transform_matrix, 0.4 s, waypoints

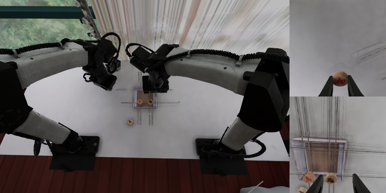R 234 -26 74, 11 3 -99, 8 -100 -2, 48. L 256 191 54, 1 0 -100, -46 -89 0, 24. Camera -38 2 614, 41 2 -91, 2 -100 -1
right matrix: 0.990 0.077 0.114 0.234 0.075 -0.997 0.029 -0.026 0.116 -0.021 -0.993 0.074; gripper: 0.048
left matrix: 0.889 -0.458 0.006 0.256 -0.458 -0.889 -0.003 0.191 0.007 0.000 -1.000 0.054; gripper: 0.024

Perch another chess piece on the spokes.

right matrix: 0.915 0.160 0.371 0.306 0.139 -0.987 0.084 -0.050 0.380 -0.025 -0.925 0.088
left matrix: 0.953 -0.302 -0.007 0.246 -0.302 -0.953 0.002 0.148 -0.007 0.001 -1.000 0.075; gripper: 0.014
